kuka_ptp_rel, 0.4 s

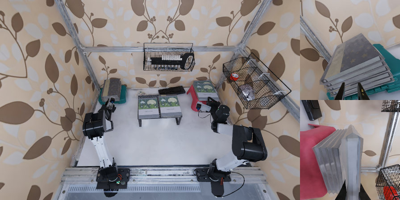R joints -10 93 35 54 -9 -91, 453 -354 193, 100 0 -6, 6 -1 100, 12. L joints 14 121 44 77 9 30, 502 403 126, 100 8 0, 7 -86 -51, 19. Camera -120 71 887, 63 1 -77, 0 -100 -1

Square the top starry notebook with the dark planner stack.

R: PTP_REL {A1 -4.02, A2 7.93, A3 4.88, A4 3.36, A5 -3.80, A6 -0.17}
R: GRIP(0.0)
L: PTP_REL {A1 0.14, A2 -0.27, A3 -0.14, A4 -0.05, A5 0.12, A6 0.00}
L: GRIP(18.3)
